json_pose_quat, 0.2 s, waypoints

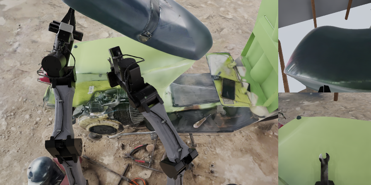R 427 63 392, 85 44 -30, 47 -89 1, 9. L 458 172 627, 50 -35 79, -1 -91 -41, 0. Camera -108 -12 965, 58 -4 -82, -2 -100 3
{"right": {"position": [0.427, 0.063, 0.392], "rotation": [0.139, -0.783, -0.195, -0.575], "gripper": 0.009}, "left": {"position": [0.458, 0.172, 0.627], "rotation": [0.052, -0.256, 0.201, -0.944], "gripper": 0.000}}

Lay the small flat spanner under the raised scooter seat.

{"right": {"position": [0.455, 0.067, 0.405], "rotation": [0.157, -0.753, -0.197, -0.607], "gripper": 0.005}, "left": {"position": [0.457, 0.160, 0.624], "rotation": [0.039, -0.257, 0.218, -0.941]}}
